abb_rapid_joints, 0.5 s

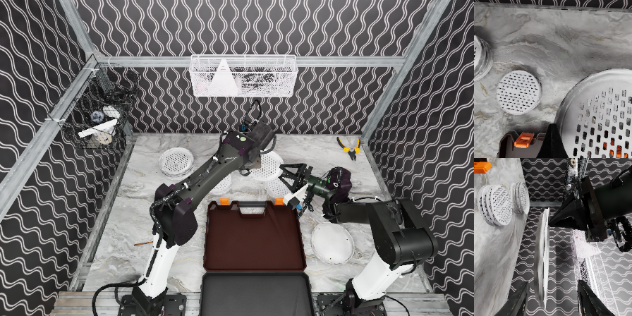R joints 9 99 38 61 -53 -91, 380 -112 191, 47 88 0, -1 1 100, 53. L joints -41 124 126 -68 -23 -40, 424 26 195, 54 6 -84, 8 -100 -2, 1. Camera -123 48 879, 64 0 -77, 0 -100 0
T_ROB_R: MoveAbsJ [8.7,98.6,37.5,60.9,-53.4,-91.4], vmax, fine, tool0;
T_ROB_R: g_MoveTo 52.7;
T_ROB_L: MoveAbsJ [-40.7,123.8,125.5,-67.6,-22.8,-39.8], vmax, fine, tool0;
T_ROB_L: g_MoveTo 1.0;

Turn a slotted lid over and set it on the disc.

T_ROB_R: MoveAbsJ [10.1,100.0,38.9,58.4,-49.7,-92.1], vmax, fine, tool0;
T_ROB_R: g_MoveTo 0.0;
T_ROB_L: MoveAbsJ [-40.8,123.6,125.3,-67.6,-23.0,-40.0], vmax, fine, tool0;
T_ROB_L: g_MoveTo 0.0;
